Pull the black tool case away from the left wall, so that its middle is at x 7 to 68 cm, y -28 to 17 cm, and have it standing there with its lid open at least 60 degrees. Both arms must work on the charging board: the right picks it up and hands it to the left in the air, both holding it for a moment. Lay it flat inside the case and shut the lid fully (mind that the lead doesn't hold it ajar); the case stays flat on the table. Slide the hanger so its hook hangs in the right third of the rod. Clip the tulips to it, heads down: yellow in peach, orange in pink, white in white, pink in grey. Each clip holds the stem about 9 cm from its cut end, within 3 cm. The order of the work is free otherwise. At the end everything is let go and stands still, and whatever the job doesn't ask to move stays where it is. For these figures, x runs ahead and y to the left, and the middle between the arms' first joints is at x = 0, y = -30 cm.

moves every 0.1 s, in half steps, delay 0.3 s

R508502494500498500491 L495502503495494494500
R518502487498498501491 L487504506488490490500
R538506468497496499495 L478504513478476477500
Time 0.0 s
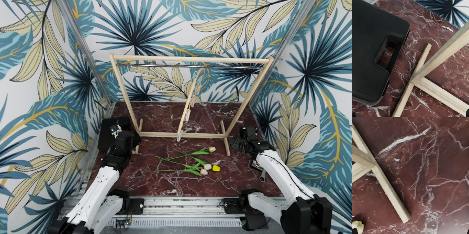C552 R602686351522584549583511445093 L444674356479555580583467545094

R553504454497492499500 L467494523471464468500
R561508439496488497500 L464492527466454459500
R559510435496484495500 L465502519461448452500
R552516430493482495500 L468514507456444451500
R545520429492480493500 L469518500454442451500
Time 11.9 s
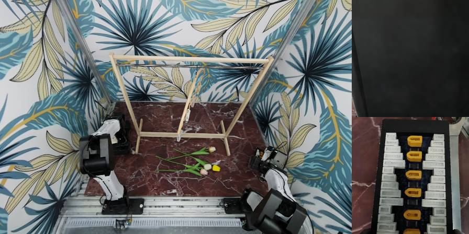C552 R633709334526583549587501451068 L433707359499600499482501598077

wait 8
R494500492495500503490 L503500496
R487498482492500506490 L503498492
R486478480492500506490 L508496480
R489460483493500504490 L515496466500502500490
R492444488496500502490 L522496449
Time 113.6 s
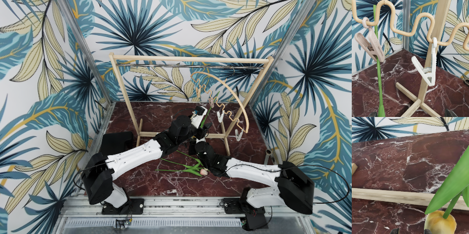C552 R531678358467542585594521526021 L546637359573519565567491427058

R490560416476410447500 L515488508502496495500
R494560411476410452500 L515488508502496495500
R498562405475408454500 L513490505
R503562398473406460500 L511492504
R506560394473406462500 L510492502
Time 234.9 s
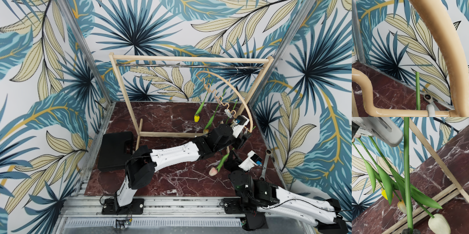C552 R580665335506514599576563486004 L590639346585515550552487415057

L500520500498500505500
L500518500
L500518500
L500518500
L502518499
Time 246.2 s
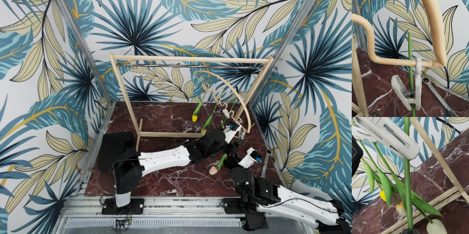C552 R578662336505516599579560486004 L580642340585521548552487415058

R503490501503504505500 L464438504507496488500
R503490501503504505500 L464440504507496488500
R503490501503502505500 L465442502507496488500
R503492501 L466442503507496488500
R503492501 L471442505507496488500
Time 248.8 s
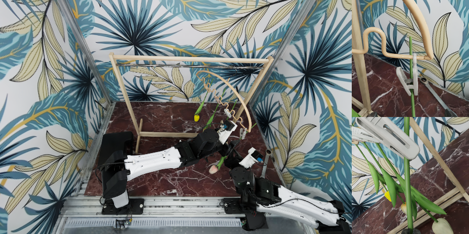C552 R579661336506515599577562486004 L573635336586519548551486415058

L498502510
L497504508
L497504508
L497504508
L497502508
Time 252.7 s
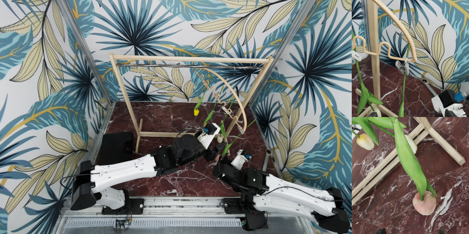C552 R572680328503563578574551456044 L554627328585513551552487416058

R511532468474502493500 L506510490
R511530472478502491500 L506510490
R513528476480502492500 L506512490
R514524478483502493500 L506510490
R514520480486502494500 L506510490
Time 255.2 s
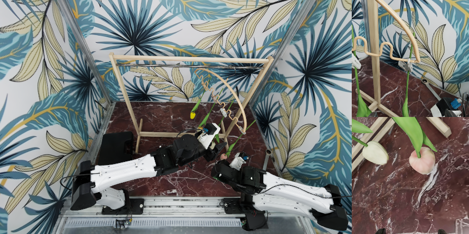C552 R570685323501575566572545448044 L554627328585513551552487416058

R513512491494500492500 L503508496
R513512491495502494500 L502506499
R513512491495502494500 L502506499
R513512491495502494500 L502504499
R513512491494500492500 L502504499
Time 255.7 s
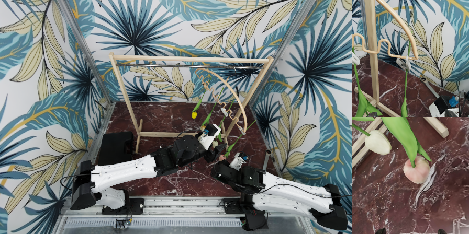C552 R570686323502576565573544447044 L554628327585514550552487415058

R513512491494500492500 L502504499
R512510492495500494500 L502504499
R510510493496500495500 L502504499
R510510493496502495500 L502504499
R510508493496502495500 L502504499
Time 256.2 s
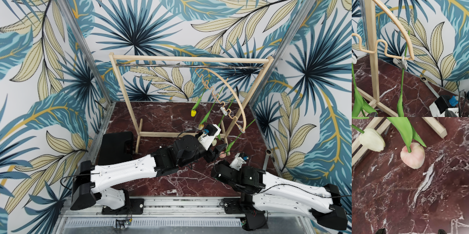C552 R571686322502576565573543447044 L554628327585514550552487415058

R508508494496500495500 L502504499
R508508494496500495500 L502504499
R508508494496500495500
R508508494
R509508496
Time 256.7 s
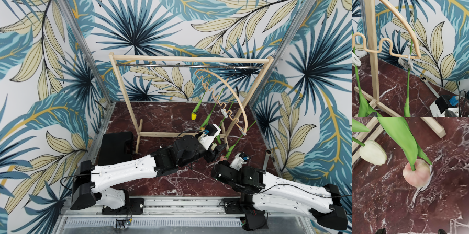C552 R571686322502576564573543447044 L554628327585514550552487415058

R509508496
R509508496
R506508495
R506508495
R506508495
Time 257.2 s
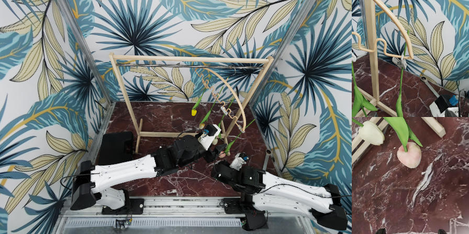C552 R571686322502577564573543447044 L554628327585514550552487415058

R507506496
R507506496
R507506496
R507506496
R507506496
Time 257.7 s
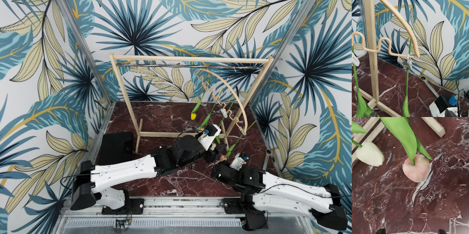C552 R571686322502577564573542447044 L554628327585514550552487415058

R507506496
R507506496
R507506496
R506506495
R506506495
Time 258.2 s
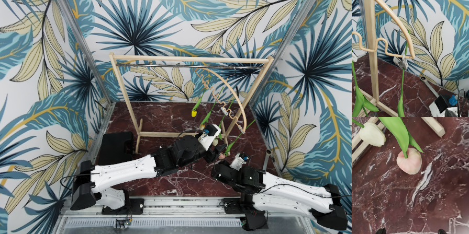C552 R571686322502577564573542447044 L554628327585514550552487415058

R505506497
R505506497
R505506497
R504506498
R505506497
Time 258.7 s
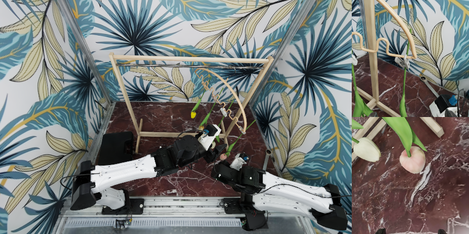C552 R571686322503577564574542446044 L554628327585514550552487415058

R504506498
R504506498
R504506498
R504506498
R504506498
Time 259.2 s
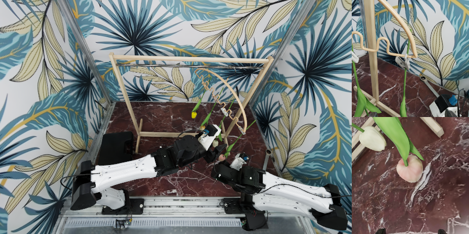C552 R571687322503577564574542446044 L555628327585515550552487415058

R504506498
R504506498
R504506498
R504504498
R504504498
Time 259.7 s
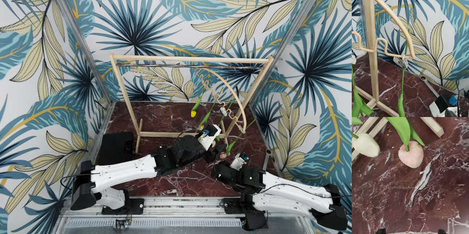C552 R571687322503577564574542446044 L555628327585515550552487415058

R504504498
R504504498
R504504498
R504504498
R504504498
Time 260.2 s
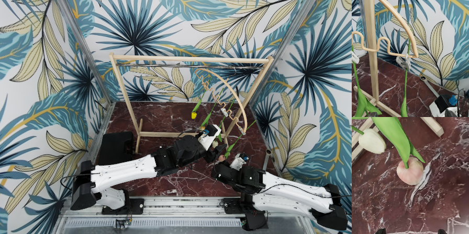C552 R571687321503577563574541446044 L555628327585515550552487415058

R502504499
hold
hold
hold
hold
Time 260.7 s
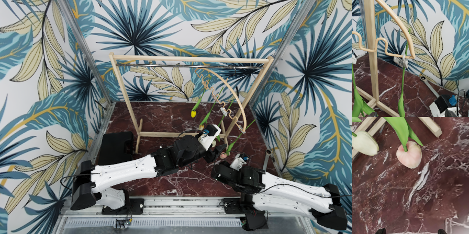C552 R572687321504577563574540446044 L555628327585515550552487415058

hold
hold
hold
hold
hold
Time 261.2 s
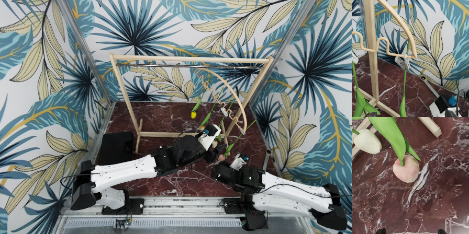C552 R572687321504578563574540446044 L555628327585515550552487415058

hold
hold
hold
hold
hold
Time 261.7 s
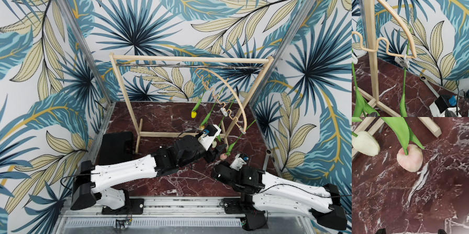C552 R572687321504578563574540446044 L555628327585515550552487415058

hold
hold
hold
hold
hold
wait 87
done
